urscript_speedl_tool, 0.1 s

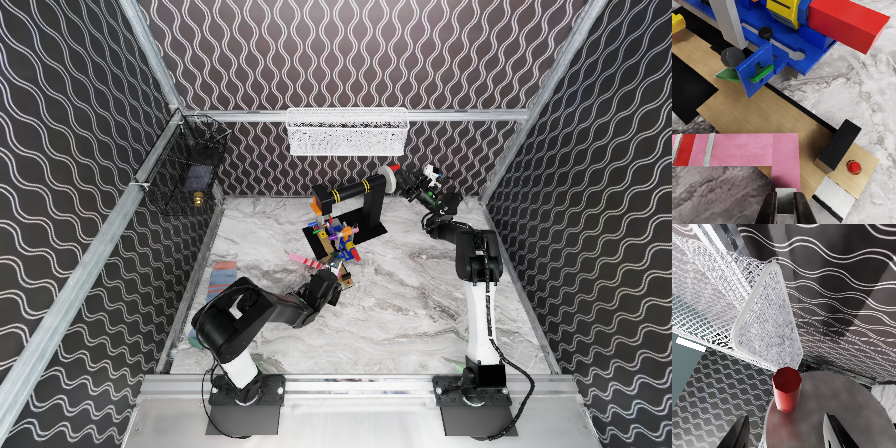R 230 654 746, -72 -35 60, -16 93 34, 44. L -15 860 444, 30 62 73, 91 5 -42, 11. Camera 900, 0 78 63, 100 0 0

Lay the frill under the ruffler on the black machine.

speedl(in_tool([0.000, 0.000, 0.000, 0.00, 0.00, 0.00]), a=5) # right
rq_move(135) # right
speedl(in_tool([-0.011, -0.024, -0.013, -0.15, 0.00, 0.19]), a=5) # left
rq_move(245) # left
